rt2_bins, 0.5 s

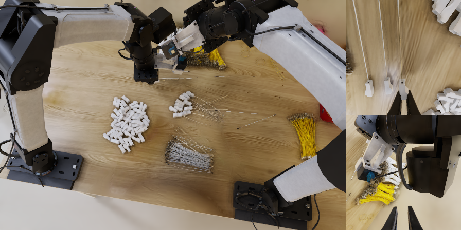R 336 -32 229, 46 47 -75, 50 56 66, 17. L 298 72 35, 0 -8 -100, -98 -18 1, 9. Camera -102 -63 704, 40 6 -91, 16 -99 0

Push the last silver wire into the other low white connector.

0 128 128 128 128 128 128 209 128 128 123 128 128 127 255
